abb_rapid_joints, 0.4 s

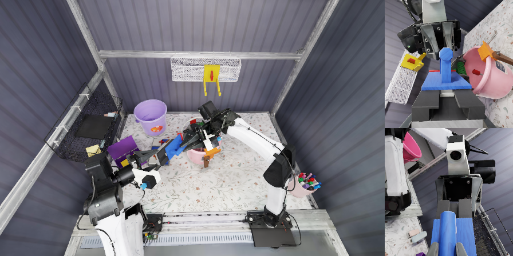R joints 43 110 110 -54 -86 -112, 194 91 368, -63 78 -4, 40 36 84, 17. L joints 22 29 56 -55 72 90, 147 193 364, 61 -78 -15, -45 -18 -87, 57. Camera -141 71 878, 64 -2 -76, -2 -100 1
T_ROB_R: MoveAbsJ [42.6,110.4,109.7,-54.3,-86.0,-111.9], vmax, fine, tool0;
T_ROB_R: g_MoveTo 16.5;
T_ROB_L: MoveAbsJ [21.8,29.2,55.8,-54.9,72.5,89.6], vmax, fine, tool0;
T_ROB_L: g_MoveTo 56.5;

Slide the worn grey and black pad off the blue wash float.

T_ROB_R: MoveAbsJ [42.6,110.1,109.1,-53.2,-86.0,-111.1], vmax, fine, tool0;
T_ROB_R: g_MoveTo 0.0;
T_ROB_L: g_MoveTo 21.4;
